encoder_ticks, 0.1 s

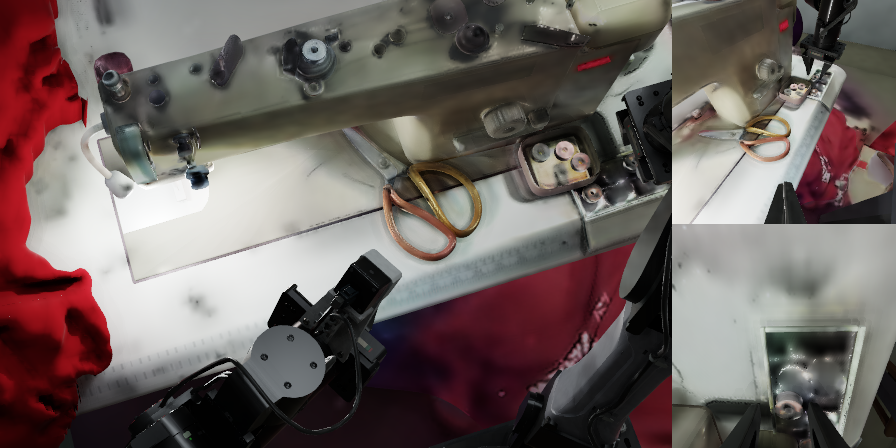R joints -41 109 72 -50 -2 49, 270 -473 24, 7 0 -100, -100 1 -7, 36. L joints -67 79 40 15 -6 -3, 182 -127 163, 44 -79 -42, -87 -49 0, 0. Camera 19 -36 989, 27 -9 -96, -30 -95 0
1576,3288,2869,1484,2023,2603,36,1283,2947,2501,2217,1985,2011,0

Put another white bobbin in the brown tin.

1577,3296,2863,1483,2023,2599,37,1283,2947,2501,2217,1985,2011,0
